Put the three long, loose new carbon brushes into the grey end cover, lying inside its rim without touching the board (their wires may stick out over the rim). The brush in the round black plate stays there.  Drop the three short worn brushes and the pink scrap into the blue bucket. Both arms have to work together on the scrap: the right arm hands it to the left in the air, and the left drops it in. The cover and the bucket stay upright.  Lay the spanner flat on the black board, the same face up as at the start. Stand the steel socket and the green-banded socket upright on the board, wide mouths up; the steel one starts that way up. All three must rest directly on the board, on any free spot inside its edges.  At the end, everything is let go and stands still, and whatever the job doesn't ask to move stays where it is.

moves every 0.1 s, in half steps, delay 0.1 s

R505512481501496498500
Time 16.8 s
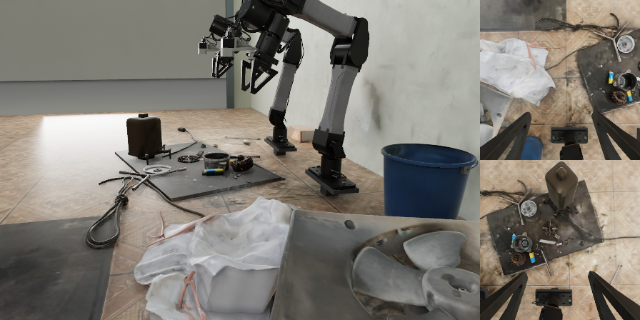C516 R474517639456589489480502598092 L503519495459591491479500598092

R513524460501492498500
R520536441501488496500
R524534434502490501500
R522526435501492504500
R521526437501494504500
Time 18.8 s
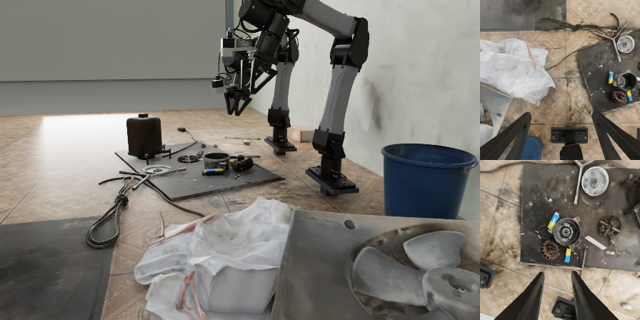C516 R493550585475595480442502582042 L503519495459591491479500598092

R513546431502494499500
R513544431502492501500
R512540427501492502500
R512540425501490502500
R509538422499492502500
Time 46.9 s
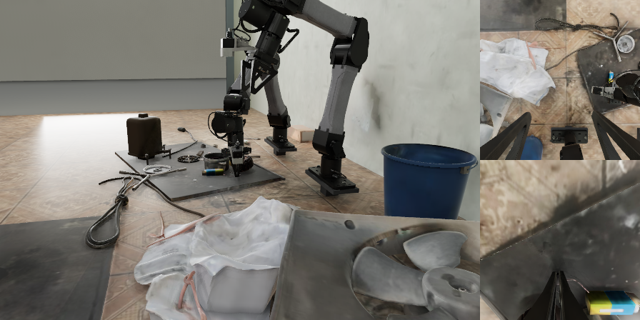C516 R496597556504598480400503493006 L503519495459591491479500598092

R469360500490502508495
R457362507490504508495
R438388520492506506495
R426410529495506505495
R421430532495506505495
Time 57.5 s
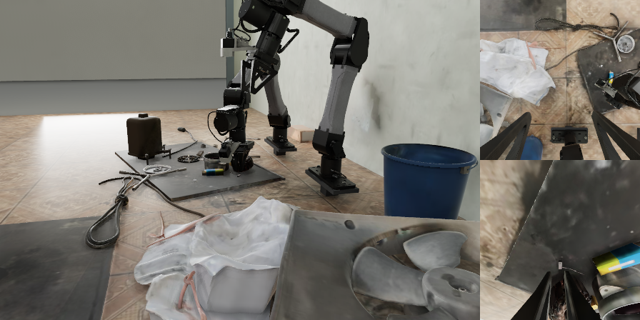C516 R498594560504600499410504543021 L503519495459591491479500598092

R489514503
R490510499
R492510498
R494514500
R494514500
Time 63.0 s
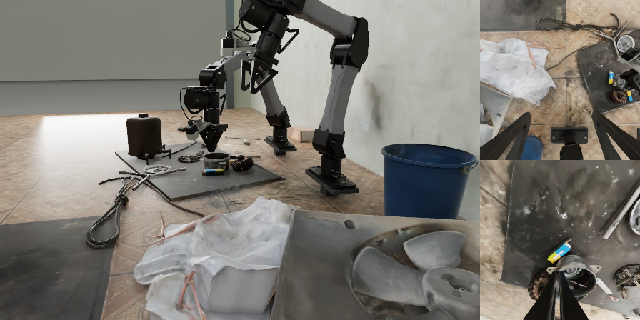C516 R472578565498600492423503564006 L503519495459591491479500598092

R410486511495530511495
R405482507494530513495
R400480508494530515495
R400482510494530515495
R401484512496530515495
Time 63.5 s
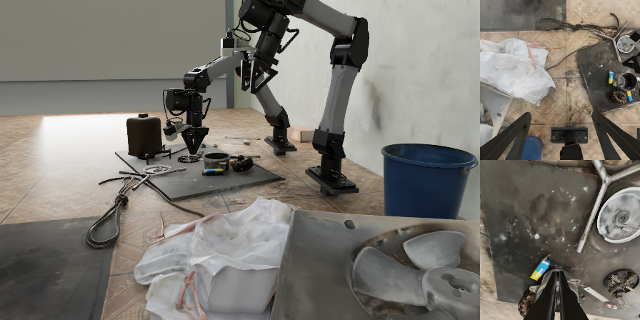C516 R455581567494599490435504576006 L503519495459591491479500598092

R403484513496530515495
R403488515498530516495
R404490517500532516495
R405498520502532515495
R411506521502530515495
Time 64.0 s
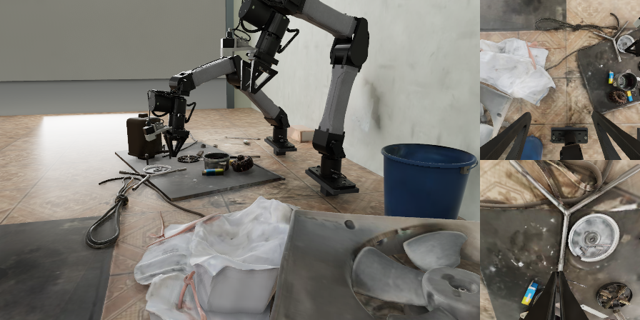C516 R439583568487598487447504585006 L503519495459591491479500598092

R438500520503522511495
R457508519506518510495
R465510513506514510495
R464512509503512511495
R463506506503512513495
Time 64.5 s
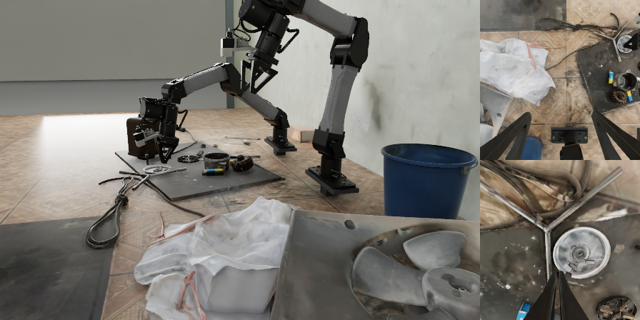C516 R430590570484598489458503590006 L503519495459591491479500598092

R463502506502510515495
R467498506502508515495
R471500507503508513495
R479508509503506511495
R480512511504506509495
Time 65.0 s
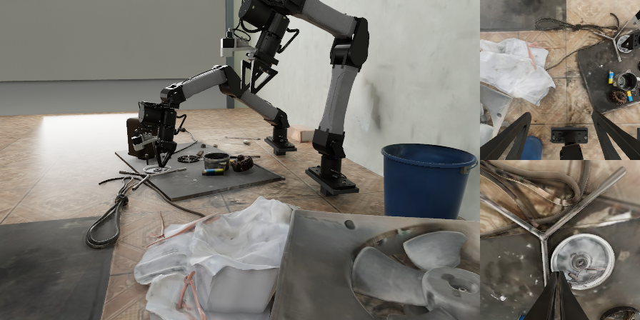C516 R428593570482598489459503591006 L503519495459591491479500598092

R482512512504506507495
R479506509504506509495
R479502509504506509495
R481500509504506509495
R483496510504506507495
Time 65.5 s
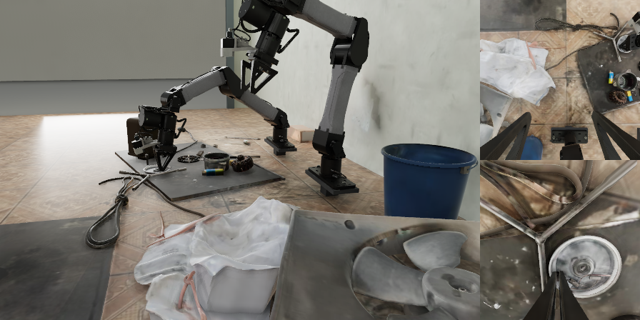C516 R427597570482598489459503591006 L503519495459591491479500598092

R483496510504506507495
R483496510504506507495
R483496510504506507495
R483496510504506507495
R485496510504506507495
R486496506502504507495
R491496504
R495496503
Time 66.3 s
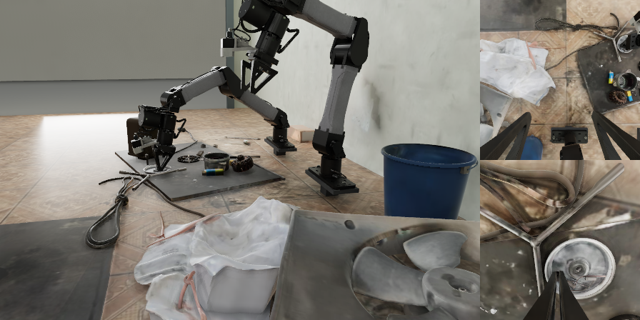C516 R426597571479597490461501592006 L503519495459591491479500598092

R498498501
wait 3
R499498502502500501514 L497506512499504502500
R499498502500500500510 L496510524498506506500
R499474502500500500507 L491518539497512510460
R500450500 L488516551498514516460
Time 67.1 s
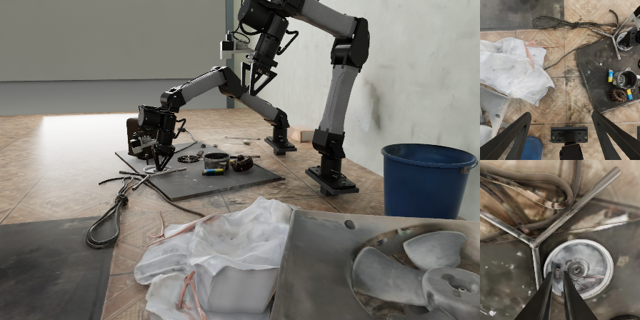C516 R425596571479597491461500592016 L503521497460591493482500598082

R502422501 L482514557496516522469
R502398501 L477516562497516526489
R518398519503510497500 L472520565496516528494
R533406538504520493500 L467520566496516528500
R553426564506534487500 L466516565498514531500
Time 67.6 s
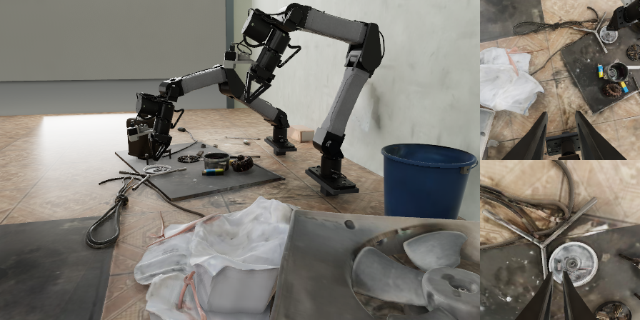C516 R423587570476597490463501593016 L503528512452588500498499600042

R559420579505544491500 L464514563500514531500
R558416584502550494514 L464514563500512531500
R550416582499552498514 L462512564502512532500
R547428577498554501508 L461512566501514534500
R547440577498556499500 L461512566503514534500
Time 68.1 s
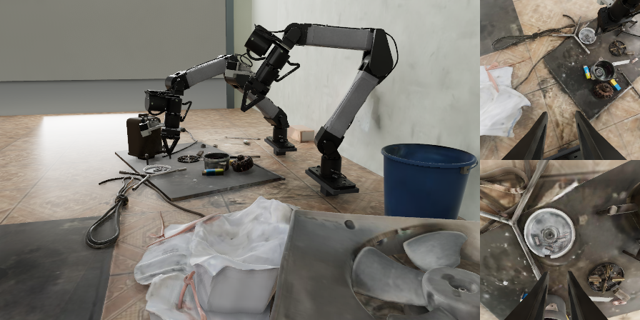C516 R433584583484599499486499599029 L501535526445583508513499599042

R546446575498556501500 L461508566505514535500
R539444571495556503500 L459506567507512535500
R541444571495556505500 L458504569509512536500
R539444571495556505500 L460504572509514534500
R541446569495554505500 L459500574511514534500
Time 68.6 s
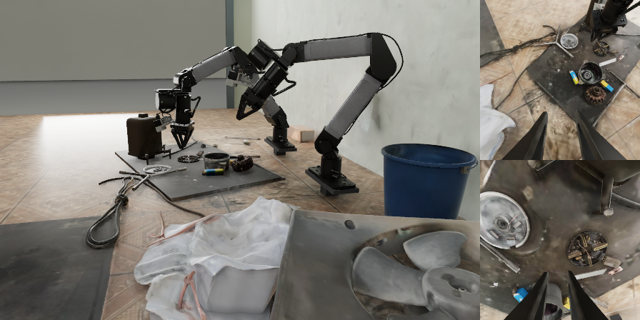C516 R444582601493600506525496597029 L498544542438576520530499596042

R541450569493554504500 L459498574513514535500
R543454570493554504500 L458502576513514535500
R545454568493554504500 L458506578514516533500
R547456565491554504500 L457508580514516531500
R547458563489554503500 L459504582516516531500
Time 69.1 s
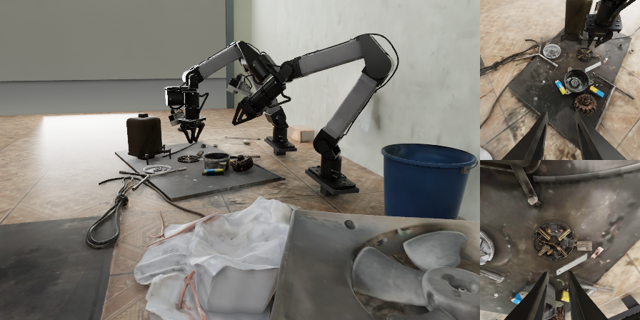C516 R452581617497600508557495582029 L495551557433567532543500590042

R548462561489552503500 L460500584518518532500
R548466559487552503500 L462498585520518532500
R547478554487550503500 L465496584520518532500
R548490553487550503500 L467494582520518532500
R531486529489534503500 L473480559517514528500
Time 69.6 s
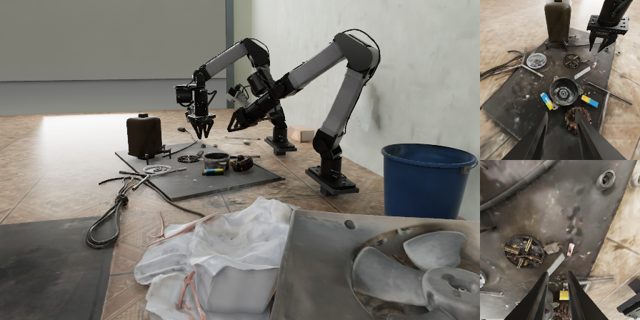C516 R461581633502600506581495558029 L491559571432558544554499584042

R519498514488522505500 L478474550516512525500
R508506502490514508500 L482472545515512523500
R512516501490512508500 L488484544513514520500
R509502498492510506500 L493490533508512515500
R500498494493504509500 L496486522507508512500
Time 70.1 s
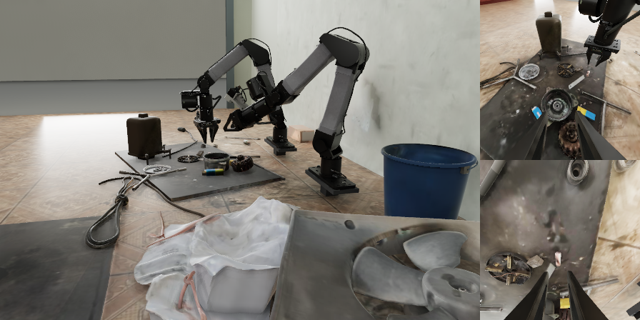C516 R466587639504600503589495545029 L488559578430550551558499581042

R495496488493502509500 L497480518508506510500
R501502488495500505500 L498484516506506510500
R503502488493500502500 L498486514506506508500
R505504489493500502500 L498486514506506508500
R507506489494500500500 L500488515504506507500
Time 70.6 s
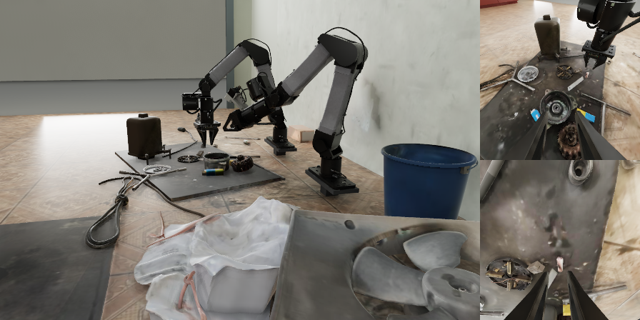C516 R465590639500600503590499543029 L488559579429548552559499581042

R509510490494500498500 L499488512504506507500
R507510489494500498500 L499490512504504507500
R509506490495500496500 L499490512504506507500
R511500491495498496500 L499490512504504507500
R509496490495498496500 L499490512504504507500
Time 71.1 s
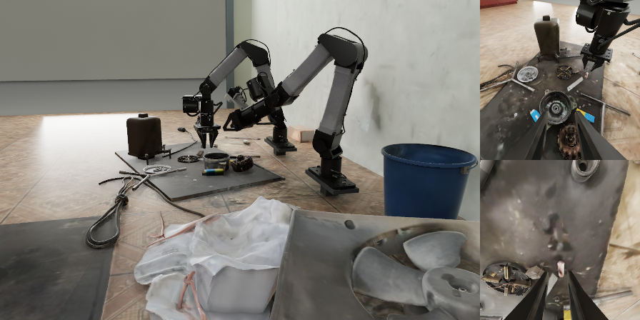C516 R465593639499600502590500543029 L488559579430548552559499581042

R511494491495498496500 L499490512504504507500
R511494491495498496500 L499490512504504507500
R511494491495498496500 L499490510504504507500
R511494491495498496500 L500492508502504507500
R513494491495498496500 L500496506
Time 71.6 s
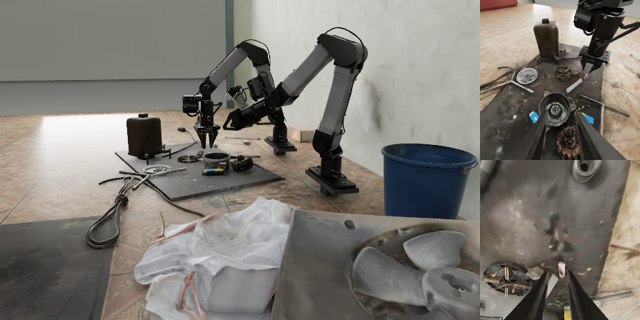C516 R464593639499600502590500543029 L488558580429546553560499580042

R513494491495498496500 L501496504
R513494491495498496500 L501498504
R510492492
R510492492
R510492492
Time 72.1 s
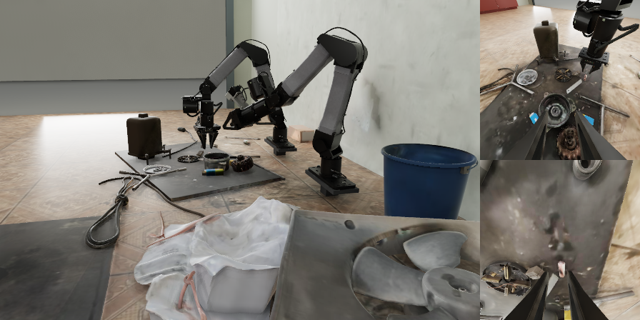C516 R465593638499600502590500543029 L488558581429546554560500580042

R513502499497500497500
R514512504499502498500
R514518508
R509514505
R506512502
R502510499
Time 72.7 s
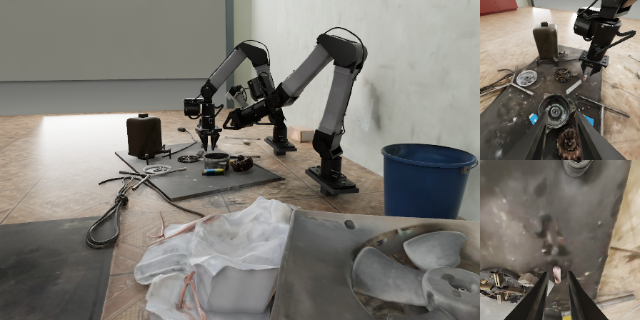C516 R466596640500600502591500542029 L488557581429545554561500579042

R504510499
R504512499
R505512497
R505512497
R505506497
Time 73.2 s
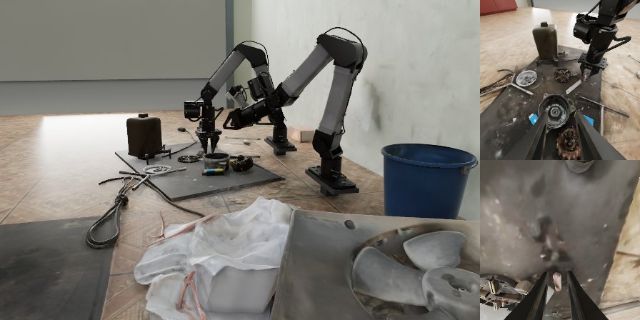C516 R466599640499600502591500542029 L488557581429545554561500579042

R505500497
R505498497
R505498497
R505498497
R505498497
R505498497
R505498497
R505498497
R505498497
R505498497
R505498497
R505498497
R505498497501498498470
R505498497501498498470
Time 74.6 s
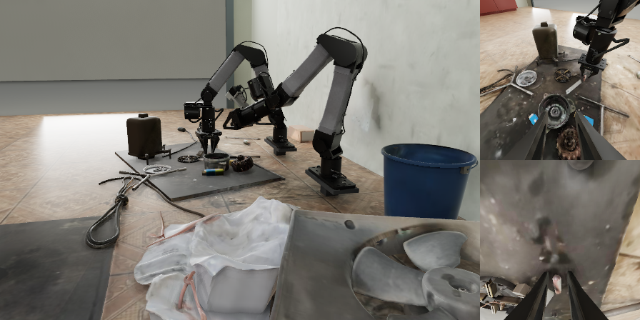C516 R466600640500600502591499542020 L488557581429545554561500579042

R501498498500498500490
R499498498500498500491
R501498498500498500491
R501498498500498500491
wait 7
R501478498
R500458500
R500432500
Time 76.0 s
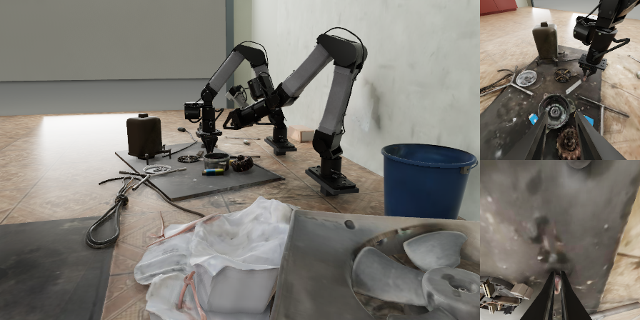C516 R467600640501600502591499542010 L488557581429545554561500579042

R496406501
R490388491497498503491
R494384484496496501491
R506400462491488493491
R514414442487482488491
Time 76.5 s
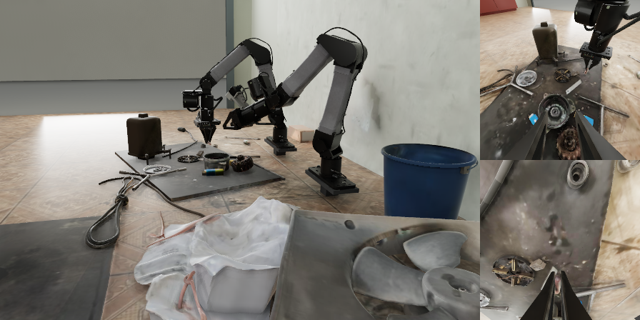C516 R465588640499600501590501543009 L488557581429545554561500579042

R519430424481476486491
R519440416480474484491
R520454412478472482491
R517464409479470480491
R519478410478470475491
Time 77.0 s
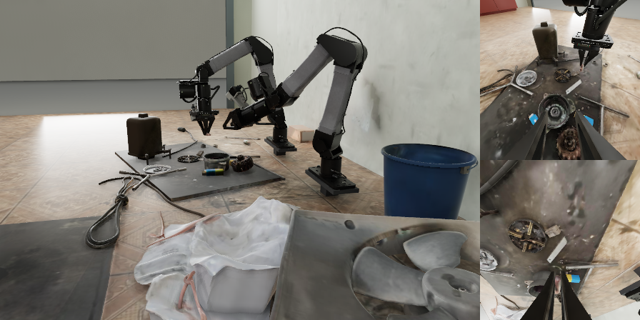C516 R464575625504600491582502558009 L488557581429545554561500579042

R521482410478470473491
R521480408478470473491 L492506506
R519478408480468474491 L484510512
R519478414482470474491 L471514523
R522478421483472472491 L460504533
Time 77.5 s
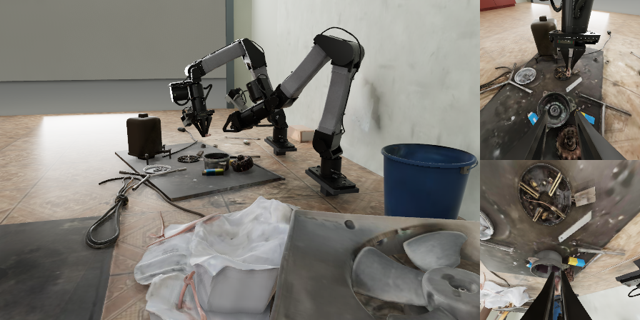C516 R464574607518597482568502574009 L487562581430548553561500579042

R524482451487484478491 L446492545508500508500
R525484476493492481491 L435478555511500513500
R524486494498498485491 L446466545513500514500
R518488497499500487491 L450468540511498513500
R513488497498500491491 L453468537511498513500
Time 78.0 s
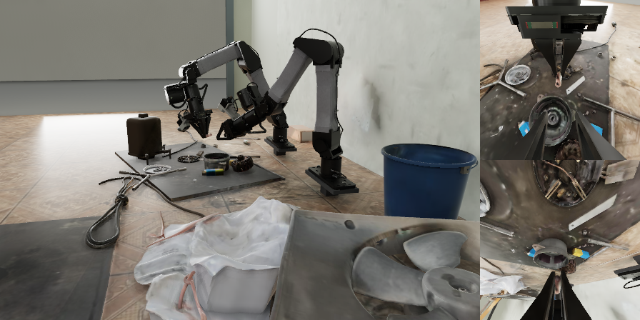C516 R466573599526594478560501580009 L481569587432551553561500579042

R511490497498500491491 L452474539509498511500
R509490496500500492491 L458476532508498510500
R509490496500500492491 L463474527508498508500
R509490496500500492491 L465472523509496511500
R509492496500500492491 L466474524508496508500
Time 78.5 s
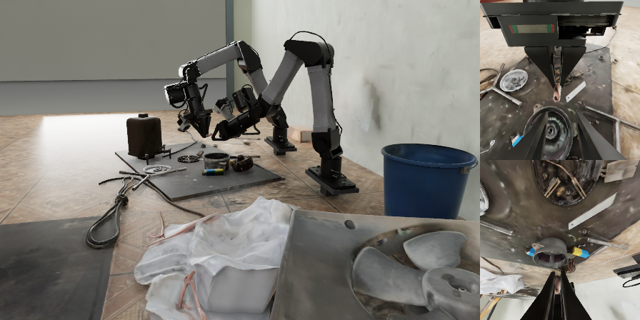C516 R466572599527594478560501580009 L476570591432549554562500578042

R509492496500502492491 L467476522508496508500
R509492496500502492491 L467474522508496508500
R509492496500500492491 L466474520508496508500
R509492496500500492491 L470474519508496508500
R509492496500500492491 L473472513508496508500
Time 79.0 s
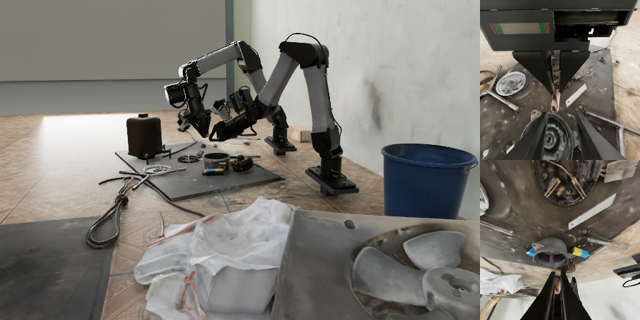C516 R466572599527594478560501580009 L474572594432549554562500578042

R509492496500502492491 L476470510508496508500
R509492496500502492491 L478470511508496508500
R509492496500502494491 L478470511506496508500
R509494498500500494491 L479472509506496508500
R507494498 L479472509507496506500
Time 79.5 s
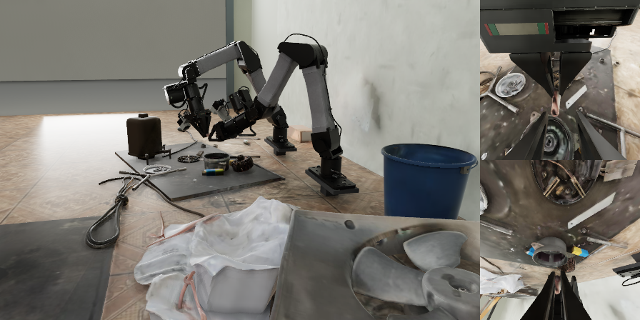C516 R466572599528594479560501580009 L473571594431548554562500578042

R507494498 L481472509507496506500
R507494496 L481472509507496506500
R507494496 L481474509507496506500
R507494498 L481474509507496506500
R507494498 L479474509507496506500
R507494498 L481474509507496506500
R507494496 L481472509507496506500
R507494498 L481474509507496506500
R505494497 L481472509507496506500
R507494498 L468464510507496506500
R505494495 L458454511507496506500
R507494496 L460456510507496506500
R507494496 L474474505
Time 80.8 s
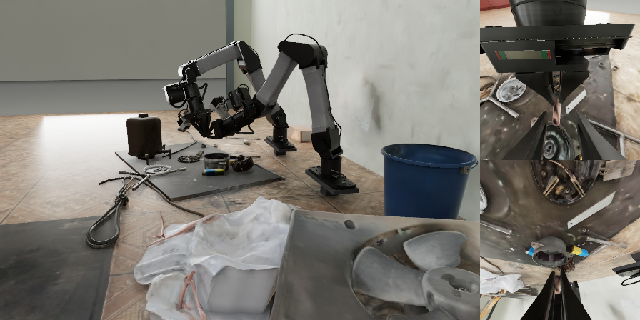C516 R466572599528594479560500580009 L471568596430545556562500578042

R507496498 L484494498
R507494498 L486498496
R507494498 L486498496
R507494496 L486498496
R507496496 L486498496
R507494498 L486498496
R507494498 L486498496
R507494496 L486498496
R507496496 L486498496
R507496498 L486498496
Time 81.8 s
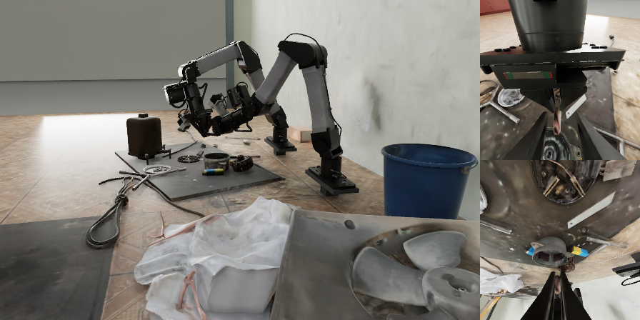C516 R466572599528594479560500580009 L470566597429544556562500578042

R507494498 L490496497
R507494496
R507496496
R507494498
R507494496
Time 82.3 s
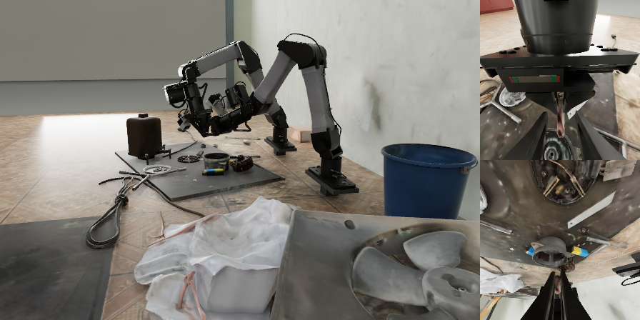C516 R466572599528594479560500580009 L468566596429545555561500579042

R507496498
R507496498
R507494496
R507494496
R507494498
R507496496 L503506497
R507494496 L505510495
R507494498 L507514491
R507494498 L509520488
R507494498 L511522489
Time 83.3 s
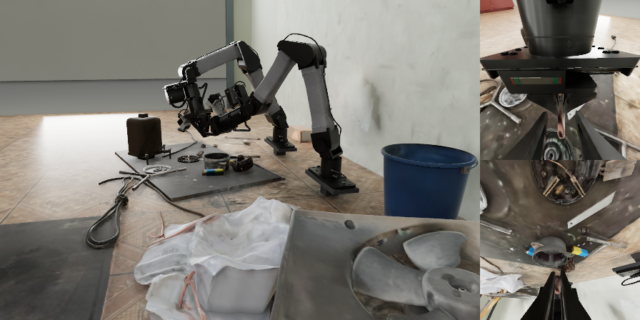C516 R466572599528594479560500580009 L468566596429545555561500579042

R507494498 L511520491
R507496496 L510512494
R505496497 L507504496
R505498497 L507502496
R503498497 L507504496
